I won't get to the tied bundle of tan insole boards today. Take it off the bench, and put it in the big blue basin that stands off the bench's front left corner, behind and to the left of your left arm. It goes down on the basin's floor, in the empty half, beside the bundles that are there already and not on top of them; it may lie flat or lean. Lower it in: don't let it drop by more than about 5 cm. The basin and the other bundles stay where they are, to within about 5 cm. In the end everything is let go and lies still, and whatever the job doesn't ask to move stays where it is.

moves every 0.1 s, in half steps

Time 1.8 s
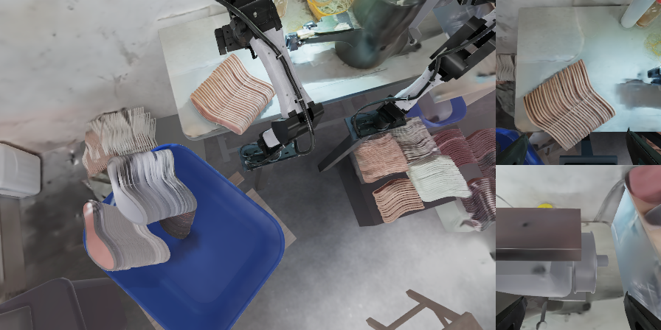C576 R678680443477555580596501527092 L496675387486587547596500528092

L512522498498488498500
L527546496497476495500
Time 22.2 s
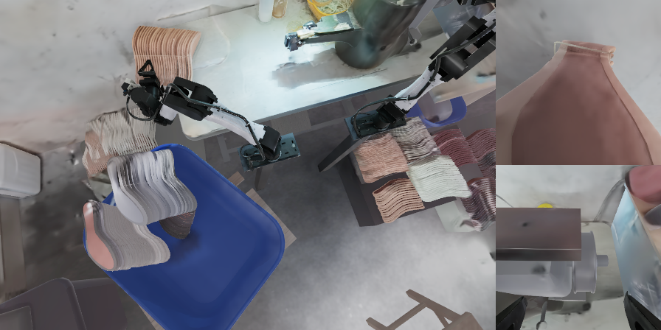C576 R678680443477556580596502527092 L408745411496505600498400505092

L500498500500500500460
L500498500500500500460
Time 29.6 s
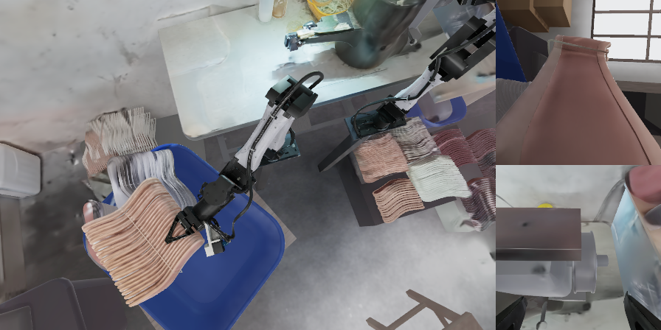C576 R678680443477556580596502527092 L453693243427513433491401490059

L585602398513466484490
L575612410513472484490
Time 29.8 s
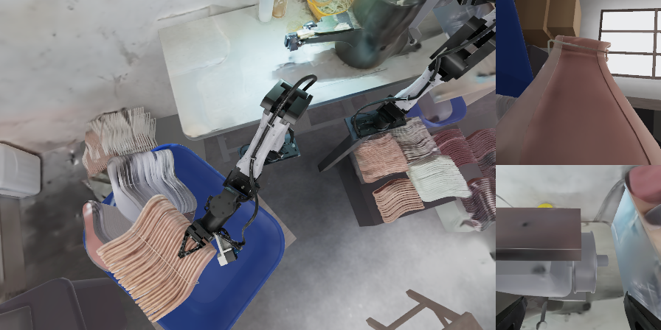C576 R678680443477556580596502527092 L460699234435518426489402486059

L565620421511476481490
L555640434512482478490
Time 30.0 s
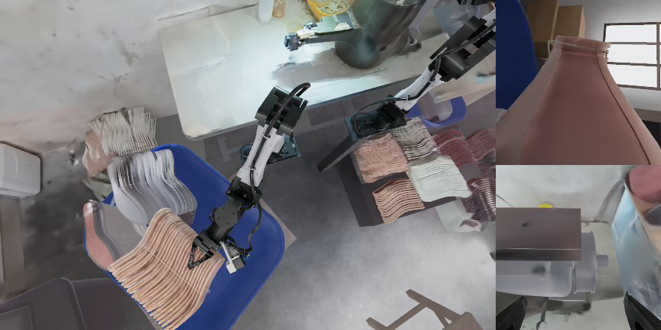C576 R678680443477556580596502527092 L465706227442522422486402483059

L549656443512486476490
L537650459512494478490
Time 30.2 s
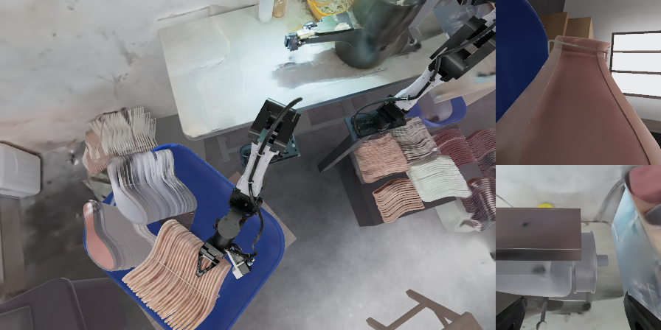C576 R678680443477556580596502527092 L469716221447527419481404480059

L527638472511498479490
L517608484509502483490
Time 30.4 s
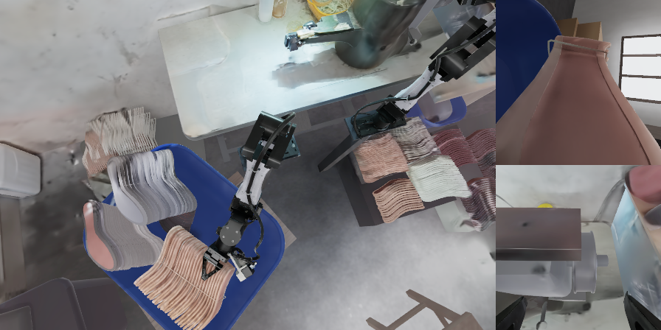C576 R678680443477556580596502527092 L472726218451533419476406476059

L509582491506504489490
L504548499503504494490
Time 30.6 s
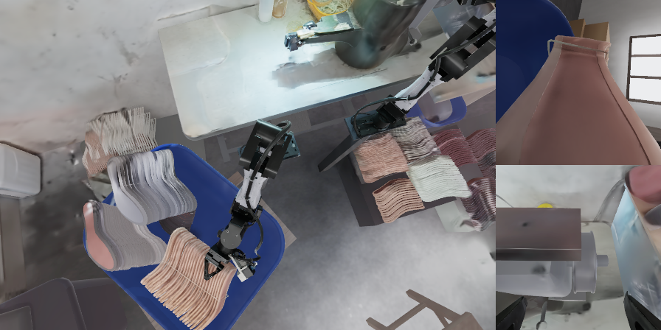C576 R678680443477556580596502527092 L473732218452536420473407474059

L502526500
L500514502
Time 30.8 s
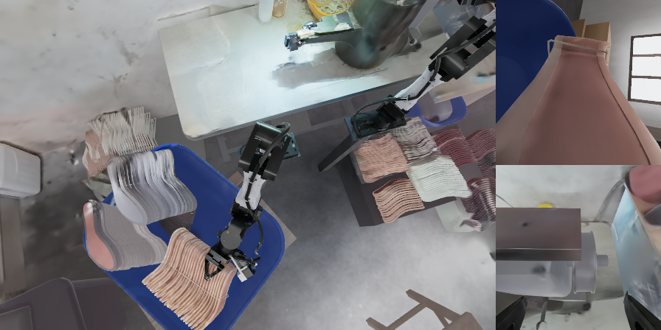C576 R678680443477556580596502527092 L473733218452537420472407474059

L500514502
L500516502
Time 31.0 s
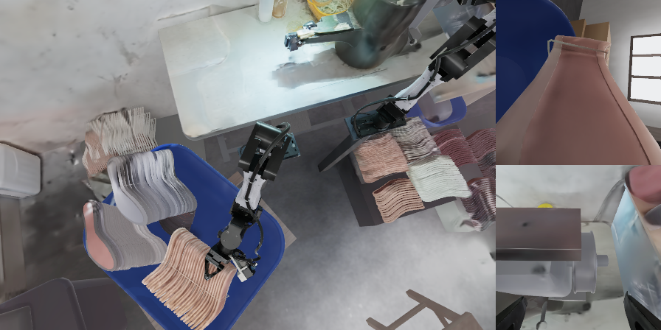C576 R678680443477556580596502527092 L473732217452536420472407475059

L500516502
L499518504
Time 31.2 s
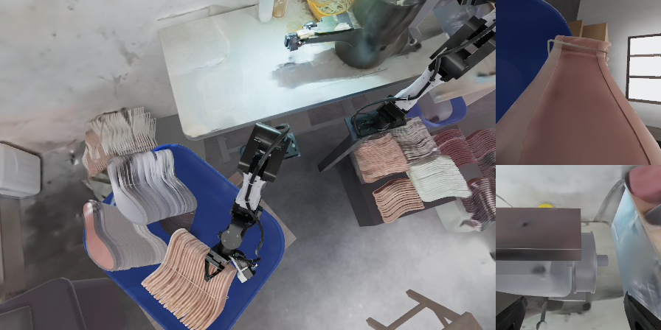C576 R678680443477556580596502527092 L473732217452535419473407476059

L499518508
L497514508
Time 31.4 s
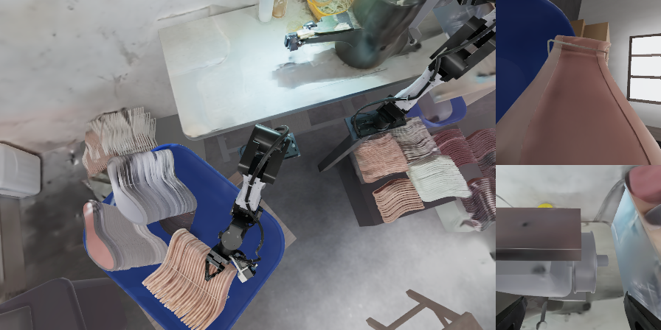C576 R678680443477556580596502527092 L473734217452536420473407475059

L497508508
L499506506
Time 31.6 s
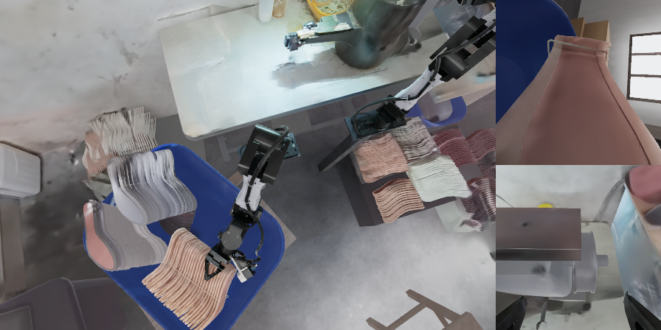C576 R678680443477556580596502527092 L472734217451536421473407475059

L501506506
L501506504
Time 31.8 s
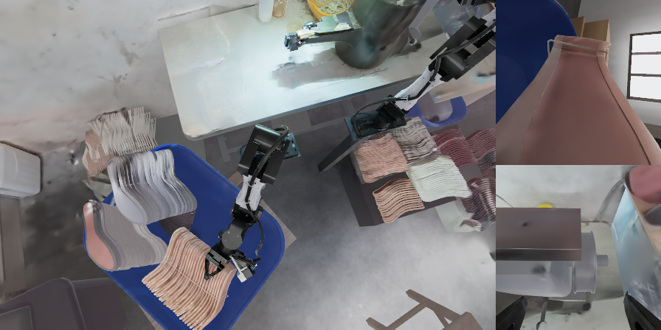C576 R678680443477556580596502527092 L473734218450536421473407475059

L502504502
hold
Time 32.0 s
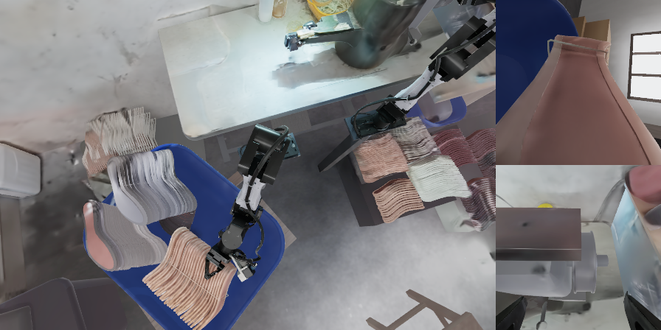C576 R678680443477556580596502527092 L473734218451536421472407475059

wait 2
L500526498
L499550496502500500490
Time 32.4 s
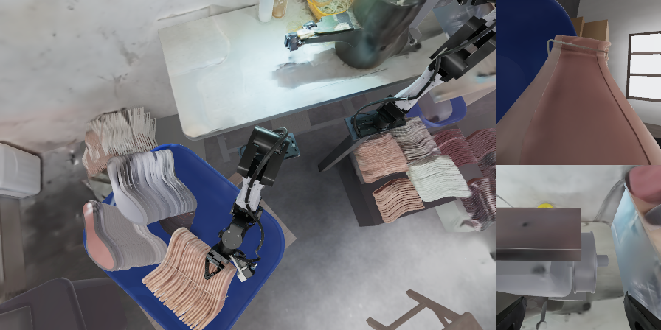C576 R678680443477556580596502527092 L472735217450534420473406477059

L497594495508502499490
L496626497514502498490
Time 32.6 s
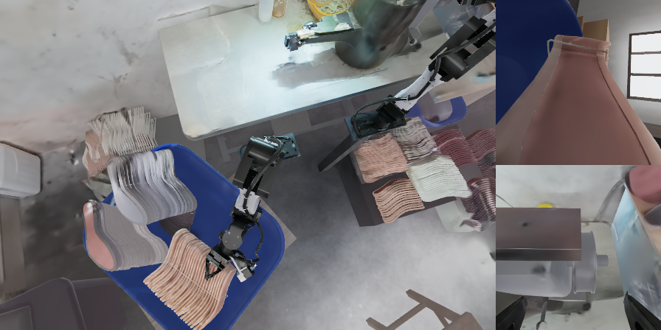C576 R678680443477556580596502527092 L472743217450535421473407476059

L496634499514502498490
L494624497512502500490
